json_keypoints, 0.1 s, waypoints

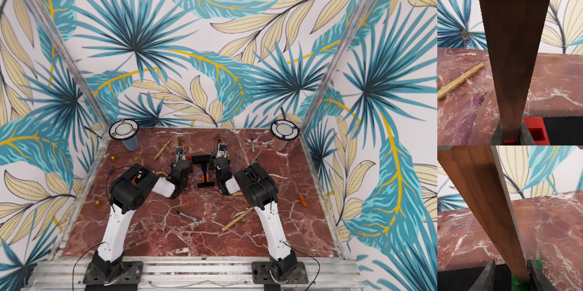R 525 -68 47, 95 17 -26, 11 -97 -21, 39. L 503 104 48, 96 9 -28, 9 -100 0, 14. Camera -110 -60 911, 63 -2 -78, 0 -100 2
{"right": {"points": [411.4, -88.6, 78.0, 522.2, -39.7, 53.1, 528.8, -97.3, 40.4]}, "left": {"points": [388.3, 93.7, 81.3, 504.6, 87.6, 47.8, 501.4, 121.3, 47.8]}}

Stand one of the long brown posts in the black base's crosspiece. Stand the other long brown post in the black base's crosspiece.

{"right": {"points": [411.8, -94.8, 80.7, 522.3, -45.6, 55.1, 529.1, -103.4, 42.5]}, "left": {"points": [388.4, 94.2, 80.7, 506.1, 75.4, 47.9, 500.4, 134.7, 47.5]}}
